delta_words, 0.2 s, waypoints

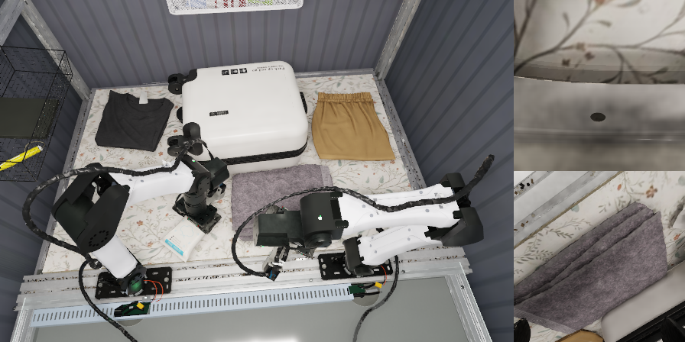R 61 727 253, -17 92 34, -87 -30 39, 93. L -181 863 324, -10 99 -14, 81 0 -59, 83. Camera 878, -1 86 50, 100 1 0

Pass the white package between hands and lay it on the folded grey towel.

R left 4 tipaway 1 ccw 4 tipright 3 open 1 L right 1 up 22 near 4 tipaway 0 close 8
